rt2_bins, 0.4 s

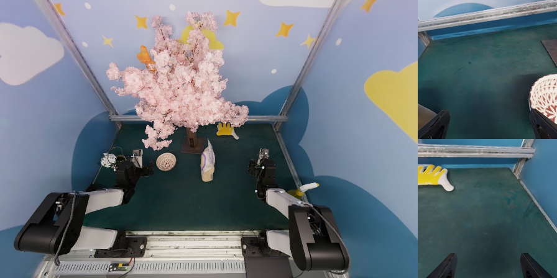R 365 -338 105, 85 -22 -47, -20 -98 7, 75. L 375 291 96, 91 3 -41, -2 -99 -12, 93. Camera -45 -55 805, 63 -1 -78, 0 -100 1

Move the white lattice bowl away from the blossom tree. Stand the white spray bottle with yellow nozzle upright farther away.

0 95 118 140 137 136 104 68 129 125 134 123 149 111 0
